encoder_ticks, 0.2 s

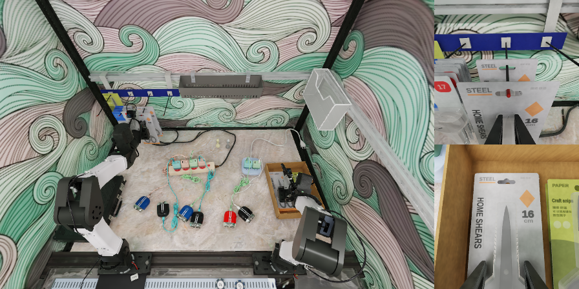R joints -23 80 31 -9 -14 -22, 296 -383 33, 56 3 -83, 6 -100 0, 41. L joints -1 100 67 25 0 1, 545 300 263, 99 -1 -15, -2 -100 -2, 12. Camera -108 -69 883, 64 1 -77, 0 -100 -1
1788,2959,2397,1943,1890,1798,41,2038,3188,2810,2332,2052,2062,12

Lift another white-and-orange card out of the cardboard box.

1787,2962,2403,1937,1892,1796,36,2037,3193,2813,2333,2049,2061,7
